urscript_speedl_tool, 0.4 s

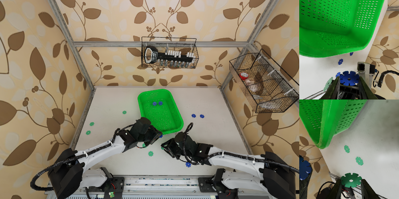R 83 783 287, -65 67 34, 55 74 -40, 31. L 53 733 340, 70 63 33, 53 -77 34, 31. Camera 882, 0 77 64, 100 0 0

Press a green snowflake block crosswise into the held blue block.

speedl(in_tool([-0.001, -0.005, 0.000, 0.01, 0.00, -0.01]), a=5) # right
rq_move(201) # right
speedl(in_tool([0.001, 0.000, 0.001, 0.00, 0.00, 0.00]), a=5) # left
rq_move(201) # left
